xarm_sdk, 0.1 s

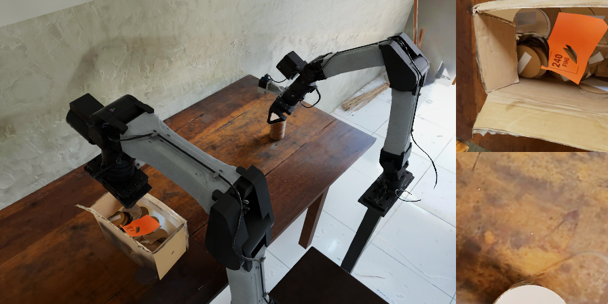R 422 -264 84, 45 15 -88, 30 -95 -1, 80. L 362 362 249, 32 4 -95, -94 -13 -33, 77. Camera -129 535 812, 50 -52 -69, -71 -70 1
right.set_servo_cartesian([422.4, -264.4, 83.9, -179.2, -28.5, 17.1])
right.set_gripper_position(721)
left.set_servo_cartesian([362.2, 362.4, 249.3, -161.0, -0.2, -82.0])
left.set_gripper_position(692)

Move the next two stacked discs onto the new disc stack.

right.set_servo_cartesian([422.4, -264.7, 83.9, -179.3, -28.5, 17.1])
right.set_gripper_position(719)
left.set_servo_cartesian([362.4, 362.5, 249.0, -161.0, -0.1, -82.0])
left.set_gripper_position(703)
